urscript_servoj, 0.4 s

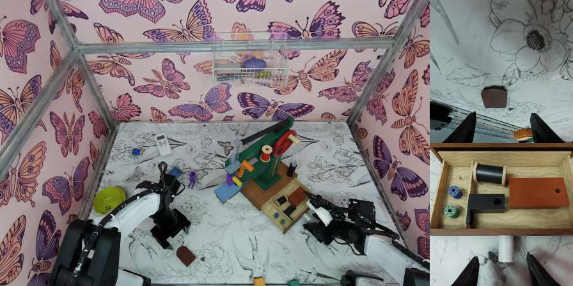R joints -11 64 14 -10 -32 -41, 232 -254 33, 52 44 -73, 64 -77 0, 52. L joints -18 83 46 -60 16 -62, 167 202 56, -19 -24 -95, 72 -69 2, 62. Camera -108 70 880, 64 1 -77, 0 -100 -2
servoj([-0.1917, 1.1086, 0.2508, -0.1722, -0.5551, -0.7233]) # right
rq_move(112) # right
servoj([-0.3111, 1.4465, 0.7951, -1.0427, 0.2756, -1.0893]) # left
rq_move(84) # left

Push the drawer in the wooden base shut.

servoj([-0.1481, 1.1919, 0.2317, -0.0062, -0.5428, -0.6527]) # right
rq_move(110) # right
servoj([-0.3042, 1.4506, 0.7750, -1.0699, 0.3175, -1.0725]) # left
rq_move(82) # left
